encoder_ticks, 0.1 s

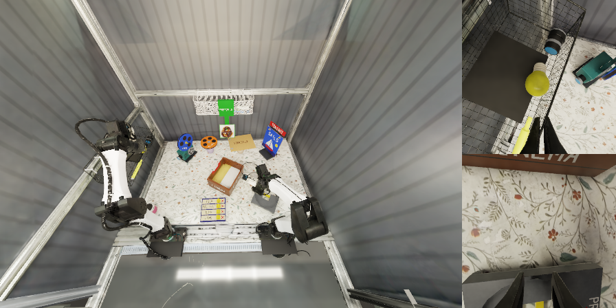R joints 15 75 40 -36 -7 -46, 250 -213 66, 28 22 -94, 86 -49 14, 30. L joints 18 91 114 -72 -6 1, 361 443 359, 58 30 -75, 36 -93 -9, 5. Camera -135 -67 901, 63 1 -78, -2 -100 -2
2213,2900,2503,1639,1970,1529,30,2252,3084,3339,1232,1977,2055,5

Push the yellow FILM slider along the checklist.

2213,2900,2503,1639,1970,1529,30,2188,3014,3248,1258,1966,2106,0
